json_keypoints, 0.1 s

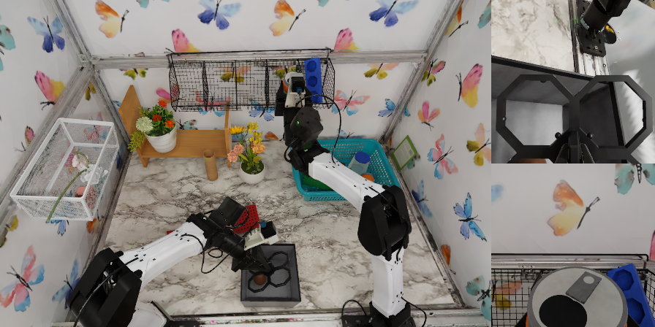R 566 -83 422, 95 -3 32, -3 -100 0, 53. L 138 10 137, -33 -77 -55, -90 8 43, 7. Camera -132 63 886, 65 -1 -76, -2 -100 -1
{"right": {"points": [452.1, -79.7, 383.9, 567.1, -46.9, 421.7, 564.7, -119.6, 421.9]}, "left": {"points": [177.2, 102.5, 202.7, 125.4, 11.4, 142.6, 150.1, 9.3, 130.7]}}

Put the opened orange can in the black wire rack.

{"right": {"points": [452.8, -77.5, 385.4, 566.7, -62.7, 423.7, 566.3, -94.7, 423.9]}, "left": {"points": [178.8, 102.3, 200.0, 130.0, 11.2, 138.1, 148.0, 9.8, 129.4]}}
